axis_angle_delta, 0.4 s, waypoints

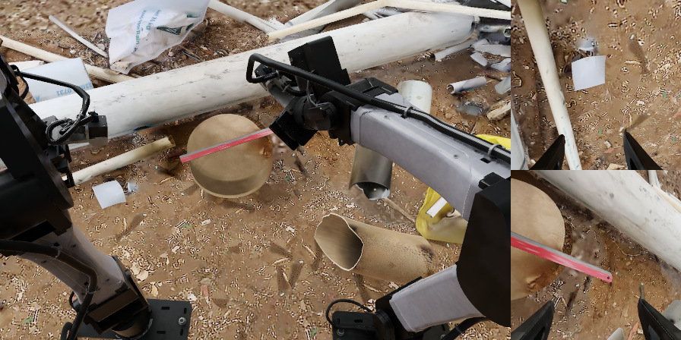R 358 -46 157, 62 21 -75, 68 -62 39, 77. L 228 372 120, -1 -15 -99, -91 -40 7, 53. Camera -125 2 699, 54 3 -84, 6 -100 0

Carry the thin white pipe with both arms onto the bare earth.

right position: -2.1 9.0 0.3; rotation: -0.30 0.09 0.95 22.0; gripper: 7.2
left position: 0.1 11.2 -2.1; rotation: 0.76 0.06 0.65 9.2; gripper: 5.9
